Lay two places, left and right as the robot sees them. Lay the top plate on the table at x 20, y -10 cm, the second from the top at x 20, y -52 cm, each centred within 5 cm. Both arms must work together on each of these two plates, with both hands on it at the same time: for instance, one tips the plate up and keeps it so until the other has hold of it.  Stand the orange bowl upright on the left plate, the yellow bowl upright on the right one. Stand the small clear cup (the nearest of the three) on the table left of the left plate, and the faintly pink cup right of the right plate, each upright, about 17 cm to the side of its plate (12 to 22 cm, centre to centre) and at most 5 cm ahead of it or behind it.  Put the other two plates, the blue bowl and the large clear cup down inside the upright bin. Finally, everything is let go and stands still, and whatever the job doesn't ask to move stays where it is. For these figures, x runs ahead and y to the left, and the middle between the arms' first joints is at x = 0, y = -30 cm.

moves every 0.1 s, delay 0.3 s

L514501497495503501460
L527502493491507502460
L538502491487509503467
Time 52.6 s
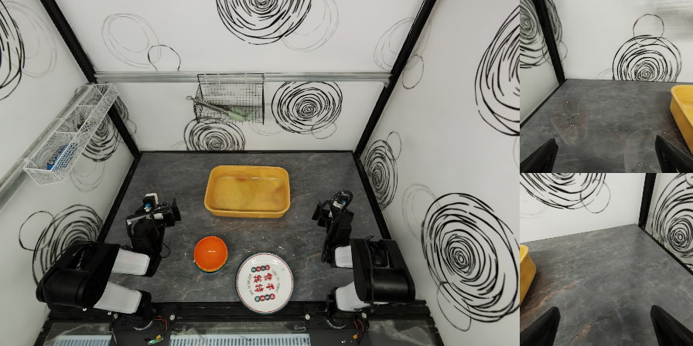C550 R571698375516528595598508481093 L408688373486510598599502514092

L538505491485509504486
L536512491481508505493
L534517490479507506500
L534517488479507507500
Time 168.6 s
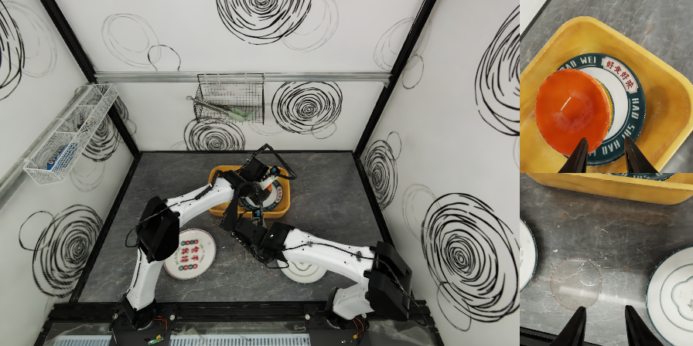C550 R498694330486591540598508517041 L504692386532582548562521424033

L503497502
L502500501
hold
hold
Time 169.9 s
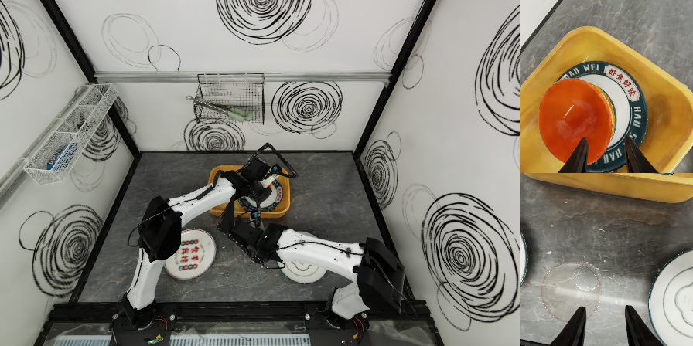C550 R497701331490592539598504517041 L506695388532581550563521425033

R493508509501499503500 L506501510
R494508507 L505500509
R496504505 L503499506
R497502502 L502498504
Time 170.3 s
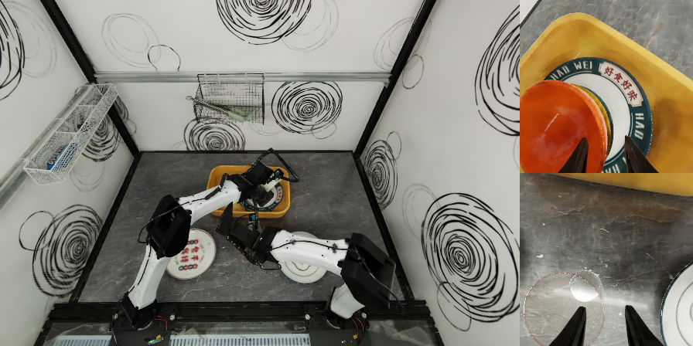C550 R496706333489591540599505516041 L508700390532581549562521425033

R497500501 L500498502
L500497502
L500497502
L500498501
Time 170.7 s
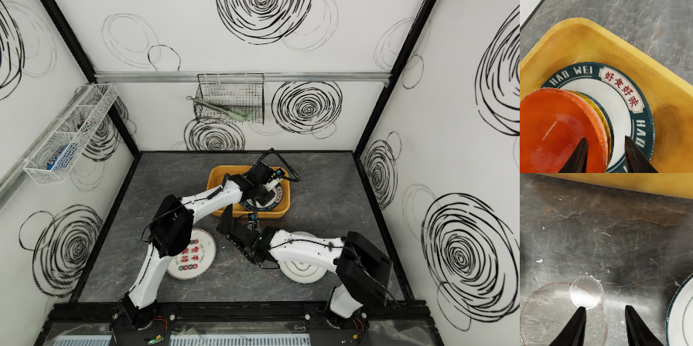C550 R495707334488591540598505517041 L509701391532581550563521425033

L500498501
hold
R499501499499500500460 L500499500500501500466
R499501499500500500460 L501499500500501500466
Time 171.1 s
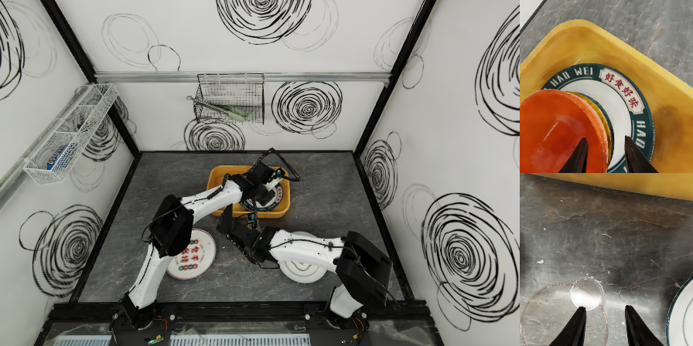C550 R495707334488591541598506517041 L509701391532581550563521425033

R500501499500500500483 L501499500500501500487
L500498500501500500495
L500497500501501500495
L500497500501500500494
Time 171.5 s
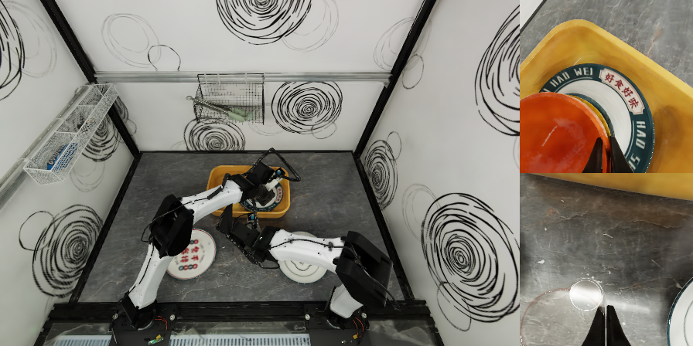C550 R495707334487591540598506517005 L509701391532581549563521425006

R500492500 L500486500
R501483500 L500475500
R501475500 L499464501
R500466500 L500459501
R497468502 L499470500
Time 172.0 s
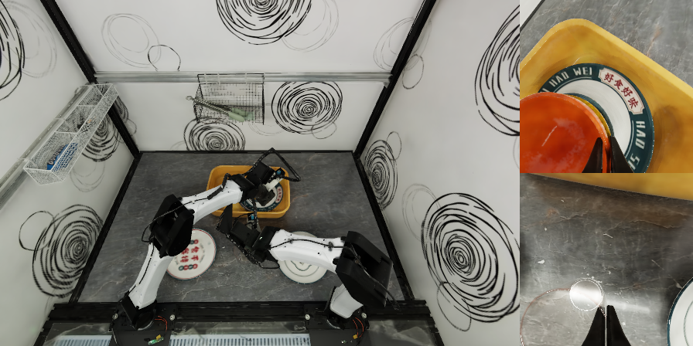C550 R495707334488591540598506517005 L509700391532581549562521425006

R496474502501500503496 L497484498
R498482501 L495496497
R498485501 L496497497
R496484502502500503496 L498496499
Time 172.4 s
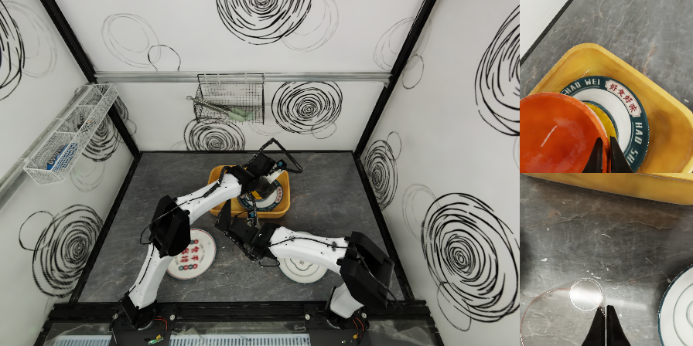C550 R495702334489591539598504517005 L510690392533580551563521425006

R495484503502500503496 L499495500
R495485503502500504496 L499494500
R497489502502500503496 L499494500
R499495500 L499494501
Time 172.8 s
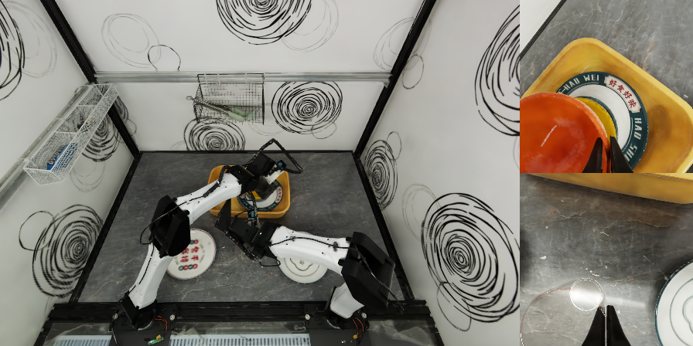C550 R496701334490592538598504517005 L509691392532581549563521425006

L499494501
L499495500
L500495500
L499495500
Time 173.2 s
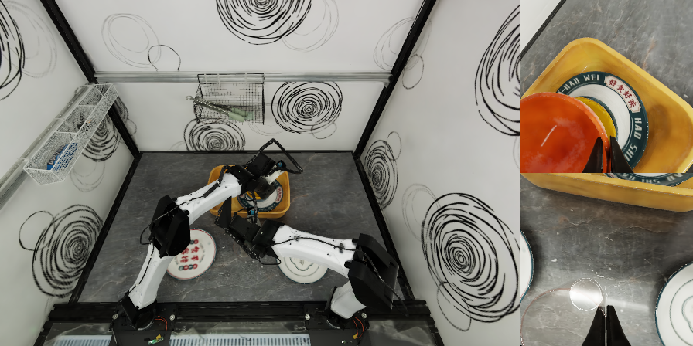C550 R495698334487591540598506517005 L509691392532581549562521425006

R513497500500503500496 L490492491500499500494
R527494499499506500496 L482489482500497500495
R540491498499508500496 L475486474499496499495
R548494495498509499496 L474482473500495498495
R550500491496509497496 L476483475501494497495
R549504490495509496496 L477487475500493497494
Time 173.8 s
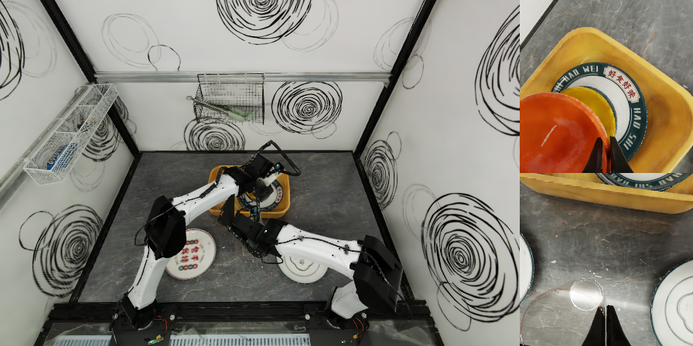C550 R499694335487590542599509513005 L504690386529583548562521425006

R548506490495509496496 L478493474499493498494
R548506489495509497496 L477496473499493498495
R548506489495508497497 L476498472499493499495
R548506489495508497496 L475498472498493499495
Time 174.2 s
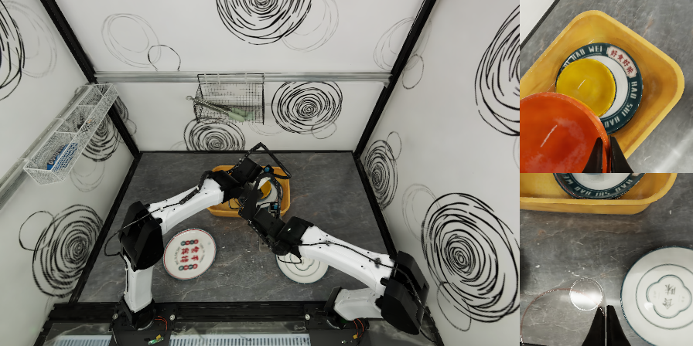C550 R514690335491590543600509503005 L495684377528582549566521428006

R547508489495507497496 L475498473498492499495
R546509489494506497497 L474501473498492499494
R545511488494506497496 L472505471497492500494
R544511489493505497497 L471508470497492501494
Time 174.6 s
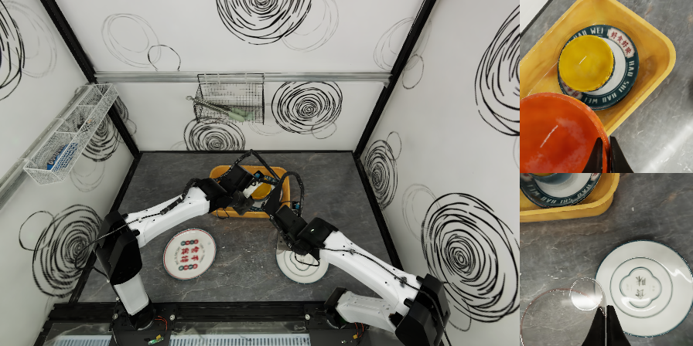C550 R527688334494590543599510492005 L488682369527582550569520430006

R542513488493504497496 L471510470496492501494
R541513489493504497497 L470512469496492502494
R540513488493503498497 L470515470495492502495
R539513489494503499497 L470518470495493502494
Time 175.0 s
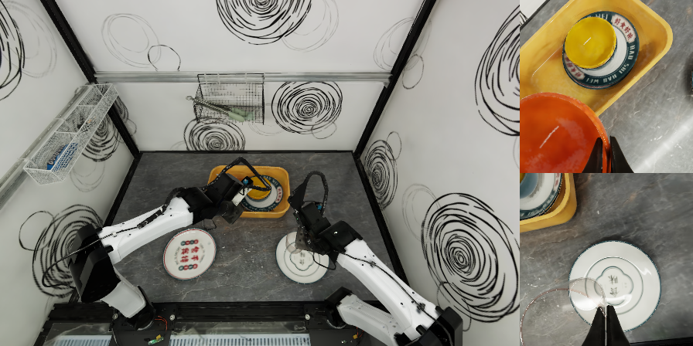C550 R544687333500591543597510479005 L479680359525582551573518434006

R538513489494502499497 L470522470495492503494
R536513490494501500496 L470524470495492503495
R535513491494500500497 L472527471495492503495
R534513492494500501497 L472529472495492503495
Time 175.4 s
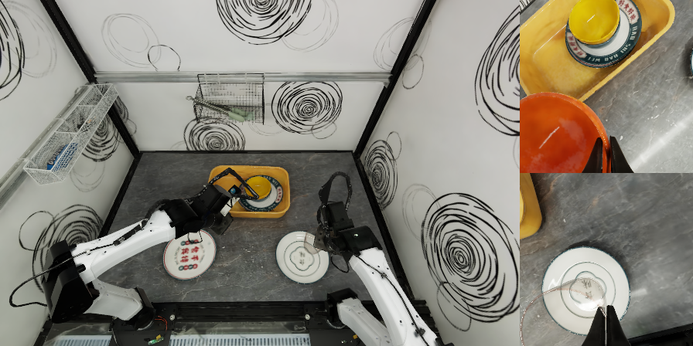C550 R559687332506591541594508467005 L470681349524583551576517438006

R532515493494499502497 L472532474495492503494
R531517495495499502497 L473533475496492504494
R531520497496500503497 L473534476496492504494
R531521500498500503497 L475534477496492503494
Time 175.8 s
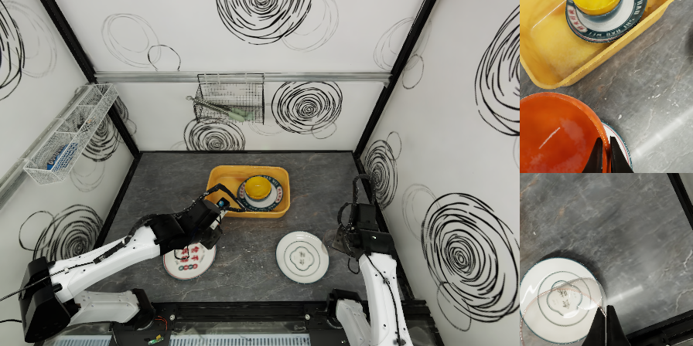C550 R575688329512592538590506457005 L462686340522584550579515441006

R518518502499498502496 L482526485497493503494
R512523504500497502497 L484525488497493503494
R508526505500497502496 L486525489498494503494
R510528503500500502497 L484528488497494503494
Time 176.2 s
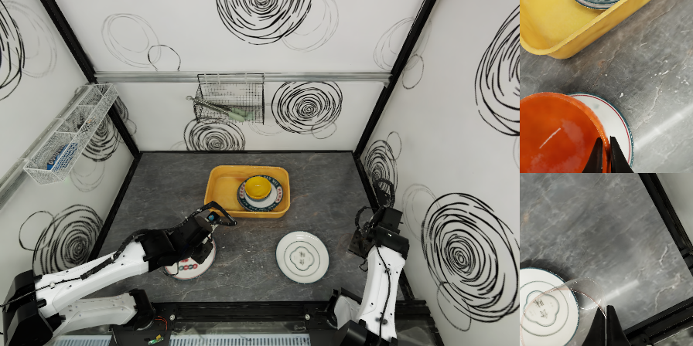C550 R587692327514594532586504449005 L454694332518585549582514444006

R507521504 L487523491498495503494
R503520505 L491520495498496503494
R501520504 L494519497499497503494
R500521503501499502497 L493521497498497504494
